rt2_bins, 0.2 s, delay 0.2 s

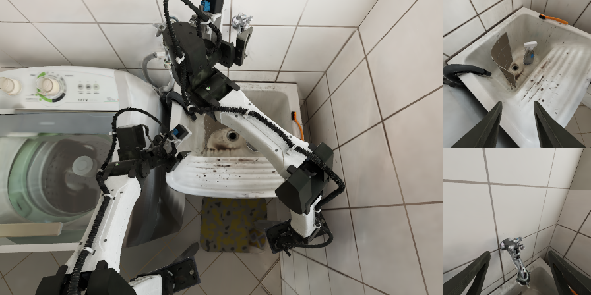R 522 -164 674, 61 -79 -1, -79 -61 3, 89. L 369 47 407, 29 -67 -68, -94 -35 -5, 50. Camera 124 -1 1038, 30 -10 -95, -33 -95 0

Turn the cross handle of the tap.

1 128 128 128 128 128 128 11 128 128 128 128 128 128 119
